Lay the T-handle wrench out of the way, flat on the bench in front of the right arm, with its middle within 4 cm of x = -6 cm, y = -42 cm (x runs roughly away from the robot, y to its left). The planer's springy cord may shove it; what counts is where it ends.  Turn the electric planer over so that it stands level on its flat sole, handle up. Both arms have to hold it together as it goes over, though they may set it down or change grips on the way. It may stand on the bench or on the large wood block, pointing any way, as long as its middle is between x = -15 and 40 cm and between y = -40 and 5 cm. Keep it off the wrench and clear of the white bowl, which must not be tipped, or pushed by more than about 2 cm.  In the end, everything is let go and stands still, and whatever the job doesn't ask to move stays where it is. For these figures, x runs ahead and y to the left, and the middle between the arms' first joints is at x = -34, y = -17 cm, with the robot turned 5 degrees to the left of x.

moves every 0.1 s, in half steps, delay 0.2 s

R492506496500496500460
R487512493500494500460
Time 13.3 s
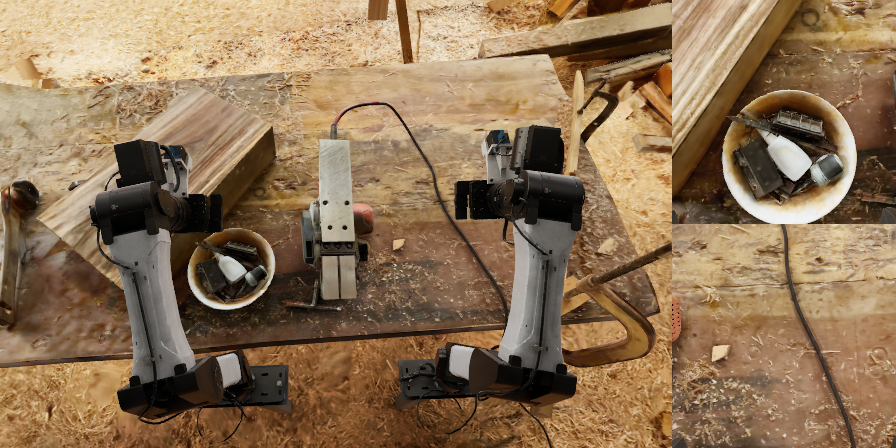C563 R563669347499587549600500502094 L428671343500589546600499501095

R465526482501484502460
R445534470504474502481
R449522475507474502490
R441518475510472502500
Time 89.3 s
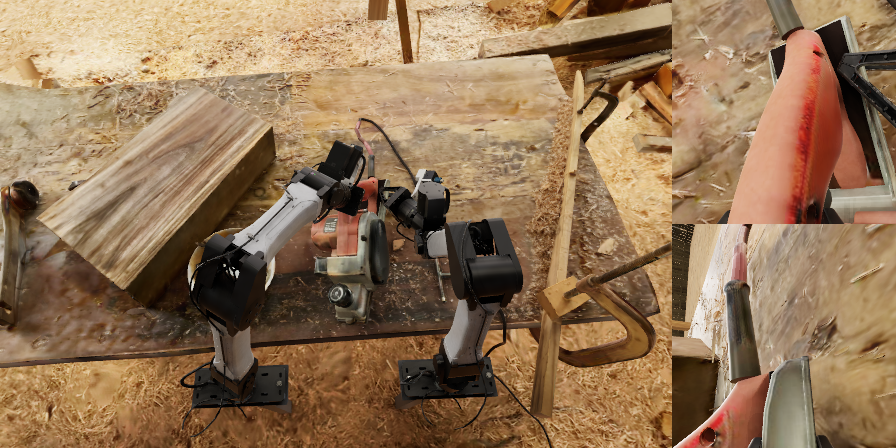C563 R525729390451541577550586487024 L503713376526586543589495455041

R499512493513488474490 L484508515511514517490
R499512493513488474490 L484508515511514517490
R501512494513488474490 L484506515511514517490
R502512493513488474490 L484508515511514517490
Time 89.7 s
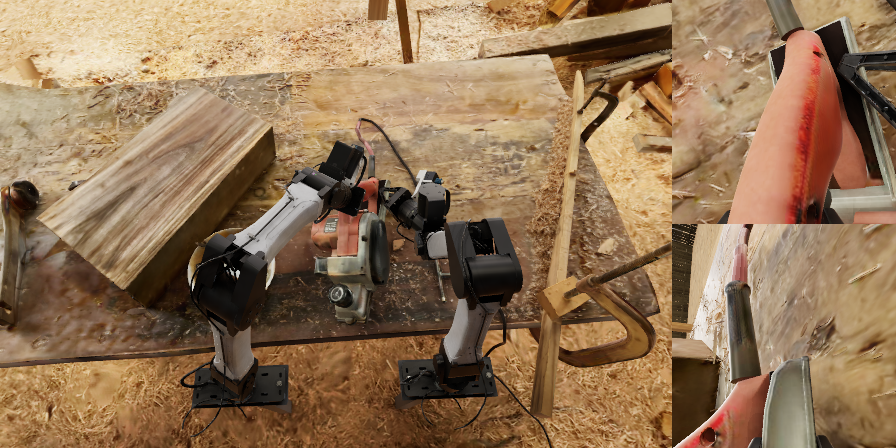C563 R525729390451540578549586487024 L503713376526586543589496455041

R502512496511488476490 L484508515511514517490
R501512494513488474490 L483506517511514517490
R501512494513486474490 L484506515511514517490
R501512494513486474490 L483506517511514517490
R501512494511486473490 L483508517511514517490
R498512494511486473490 L483506517511514517490
R498512494511486473522 L483506517511514517490
R501512494511486473522 L483508517511514517490
R501512494511488476519 L483506517511514517490
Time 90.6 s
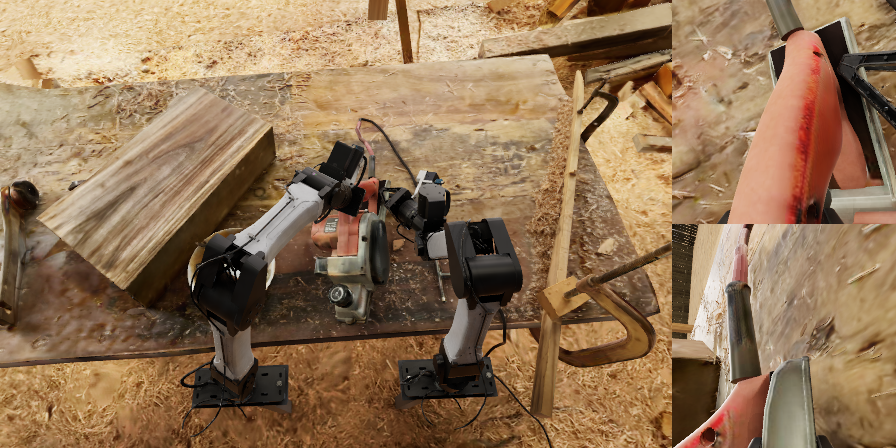C563 R525729390451539578549586487025 L503714375526586543589496455041

R497498497509488482500 L484506515511514517490
R493494495509488485500 L483506517511514517490
R493494495507488487500 L483506517511514517490
R495494494507488487500 L483506517511514517490
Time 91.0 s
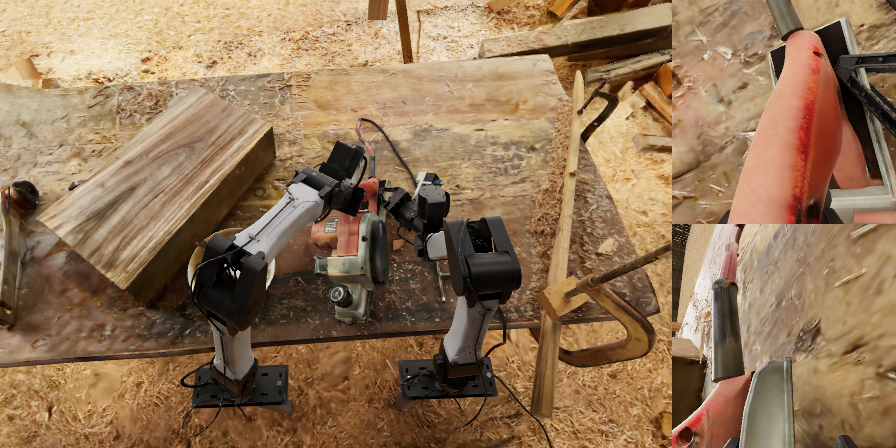C563 R526732390453541578554583488045 L503714375526586543589496455041

R497492493508488488500 L483508517511514517490
R502486483508490488500 L483506517511514517490
R504480473508490488500 L484506515511514517490
R514470460507490489500 L483506517511512517490
R524458450507490489500 L481508518511510517490
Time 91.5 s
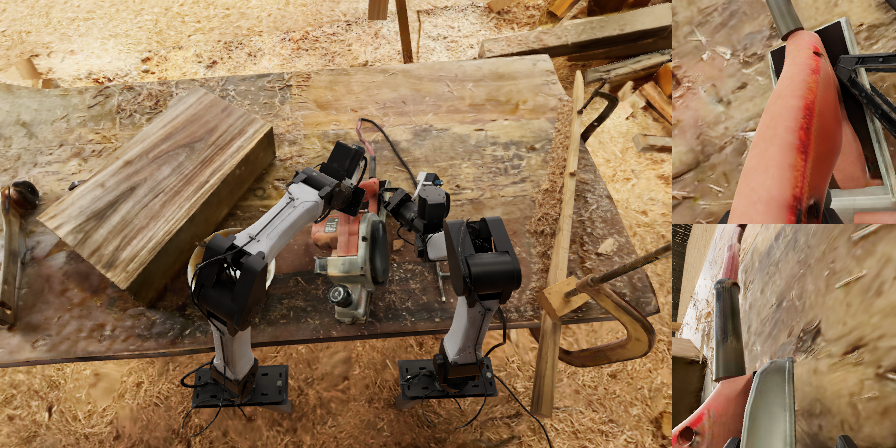C563 R526731389453541578554583489045 L503714375526586543589496454040

R535440451508490491500 L484506518509506518490
R543426455510488490500 L489506514509504521490
R523438468510486490500 L487506516509504521490
R520434474510482490500 L493504513509502524490
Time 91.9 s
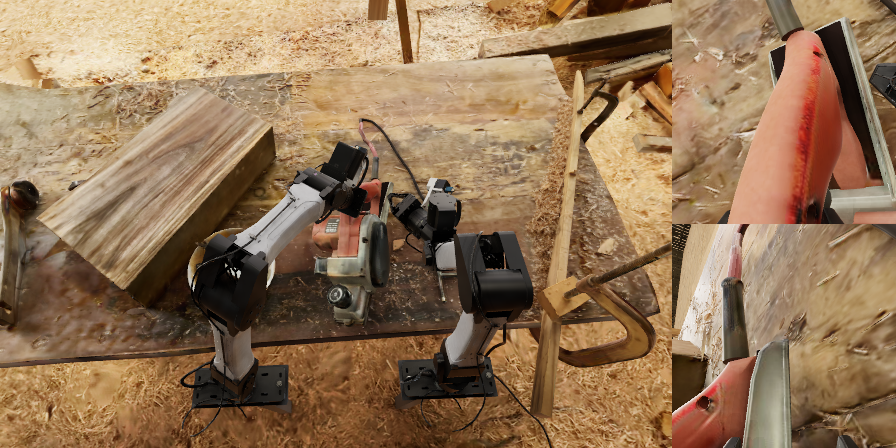C563 R533728383456541580554583487045 L505714375527587542588497452040

R523436471505482491500 L497504513509500527490
R523434471505480491500 L499502511507498528490
R536420478510482490500 L499502511508496529490
R537416483511480491500 L499502511510496531490
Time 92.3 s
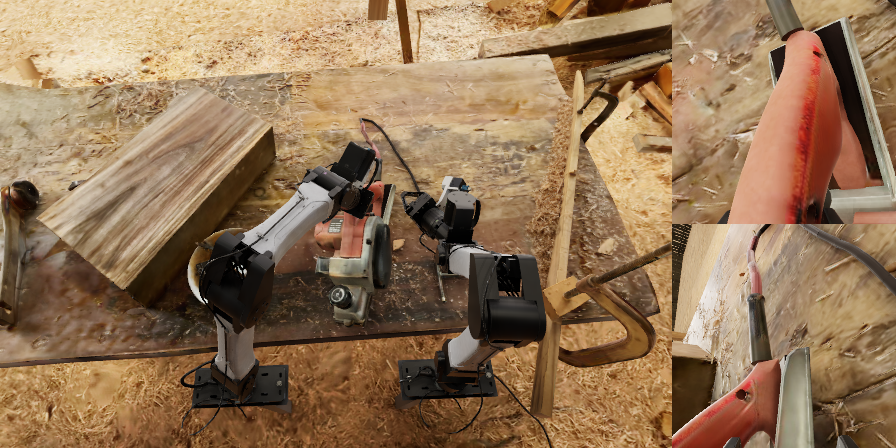C563 R540721380457542580554583486045 L507714374522588543587503450040

R529430485511480491500 L492502512509494527490
R535432482511480491500 L491504515508492529490
R539434481511478491500 L491506515508492529490
R537432483511478491500 L491506518508492529490
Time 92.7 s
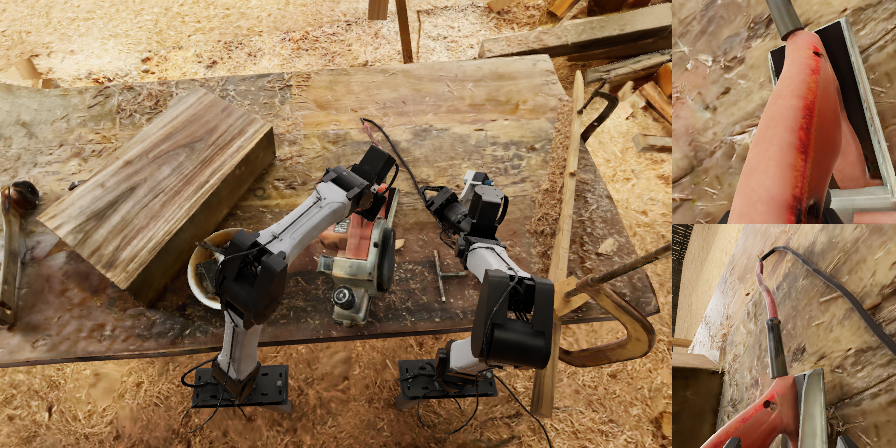C563 R550713379458542581554583485045 L511714373513589544584514448040

R544426485512478490500 L490508516510490531490
R537426483512478490500 L489510519508490529490
R533430481514478491500 L486510521508490529490
R515444483514478491500 L479510522508490522490
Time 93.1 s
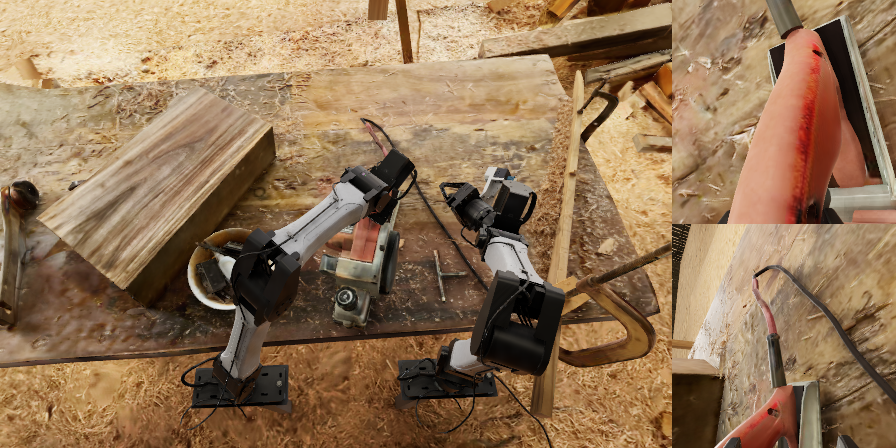C563 R561708378458542580554583484045 L515714372503589546581525447040

R506452482512478493500 L478510523506488521490
R503454485511478491500 L477510526508488519490
R507452489512480493500 L480510526509488521490
R508456491512482493500 L477512526508490519490
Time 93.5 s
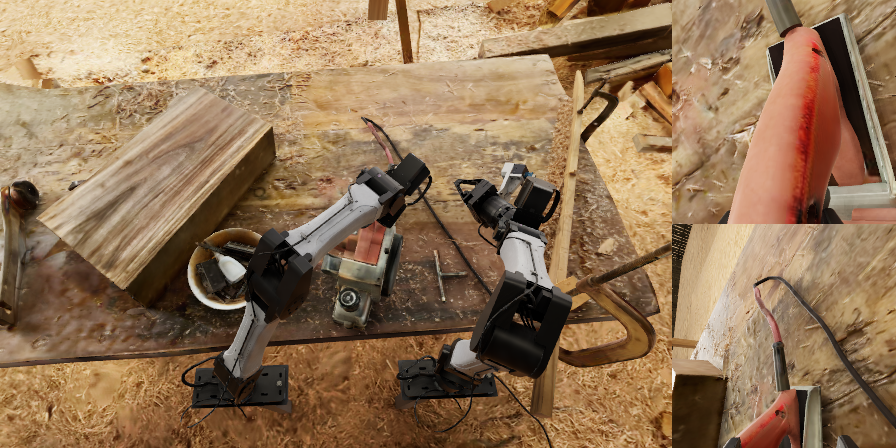C563 R567704377457542580554583485045 L518715371496588547578532447040

R498462491512482493500 L479512528509490521490
R490466490512480493500 L479512528509490521490
R487464493512482493500 L477510529509490521490
R488464494514482491500 L477512529509490521490
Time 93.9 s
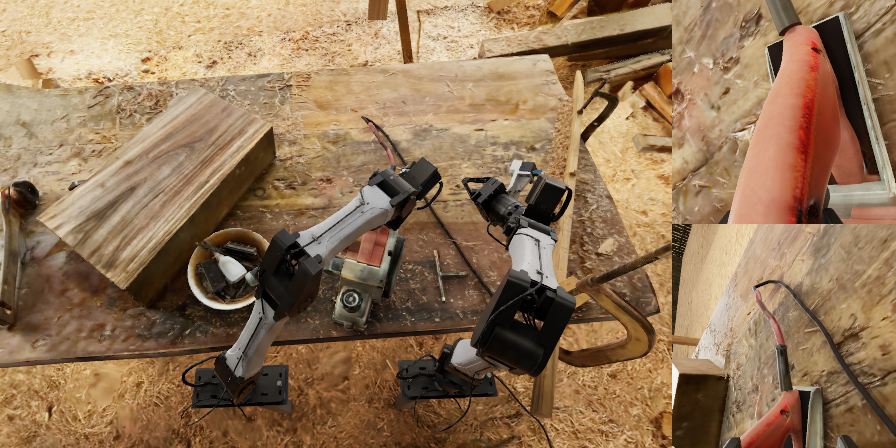C563 R571702376457542580554583485045 L520715370490587549576538447040

R488464494514484491500 L480512529509490521490
R486464496514484491500 L477510532509490518490
R486466496514484491500 L475510530509490518490
R486464496514484491500 L477512532511492517490
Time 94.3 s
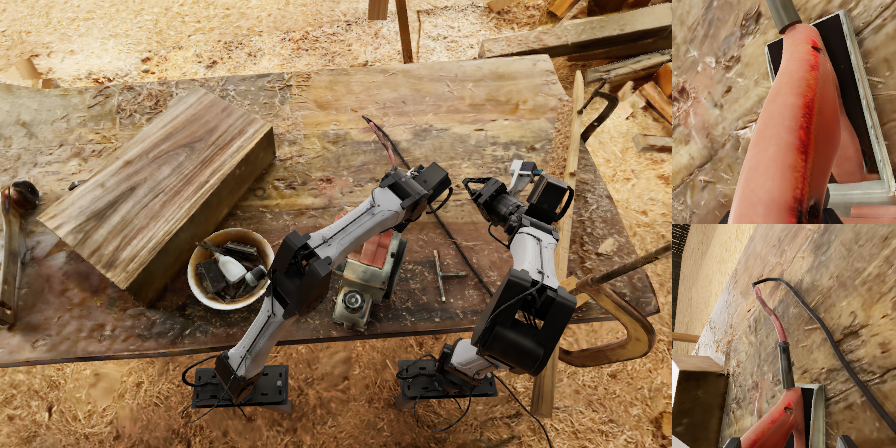C563 R571702376456543579554583486045 L522715370484585550573544448040

R486464496514484491500 L477512532511494517490
R486464496515484493500 L477510532513494516490
R487464497515484493500 L477510532513494516490
R487464497515484493500 L478510533514494514490
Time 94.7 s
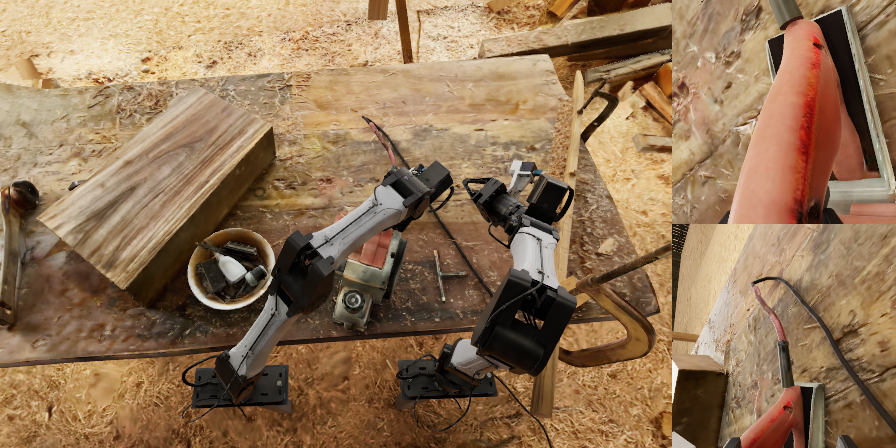C563 R571702376456543579554583486045 L522715370482586548573544448040

R487464497514486491500 L478510533514496514490
R487464497514486491500 L478510533514496514490
R487462497514486491500 L478510533514496514490
R487462497514486491500 L477512532513496516490
